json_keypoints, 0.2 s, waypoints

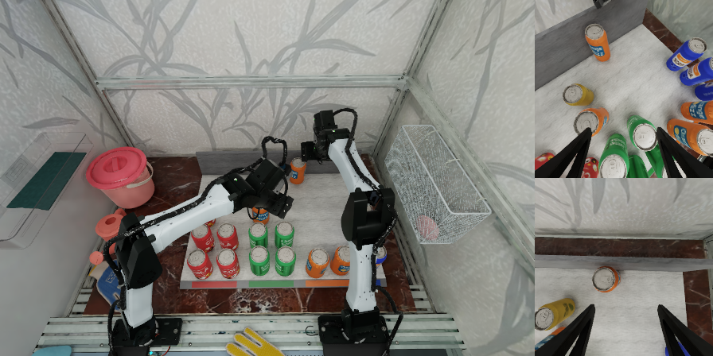R 542 -240 207, 57 2 -82, 3 -100 -1, 80. L 333 -93 213, 45 -41 -79, -62 -78 5, 80. Camera -130 -57 877, 64 0 -77, -1 -100 -1
{"right": {"points": [474.1, -242.5, 306.0, 541.1, -189.5, 207.9, 543.8, -289.5, 206.8]}, "left": {"points": [278.6, -43.5, 307.4, 302.1, -132.0, 215.1, 364.3, -53.9, 210.2]}}

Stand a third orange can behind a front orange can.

{"right": {"points": [492.9, -213.4, 300.6, 559.6, -159.5, 202.6, 563.9, -260.5, 202.2]}, "left": {"points": [303.4, -22.5, 295.6, 339.9, -97.3, 195.5, 384.2, -6.8, 194.7]}}
